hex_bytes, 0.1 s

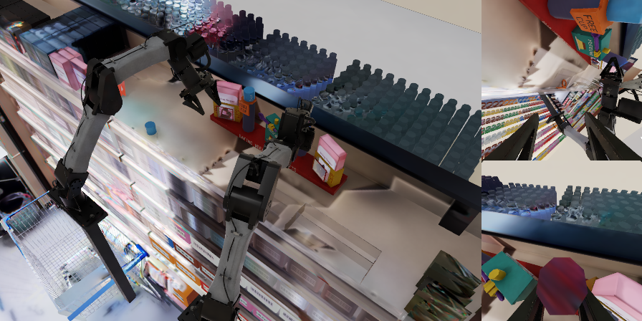R 200 861 877, 40 46 79, 89 -1 -45, 41. L -99 808 929, 54 75 -38, 80 -59 -2, 66. Camera 1023, 0 75 66, 100 0 0

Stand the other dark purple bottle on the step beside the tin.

7FB8017FA800800800FFD80080080080080080047E
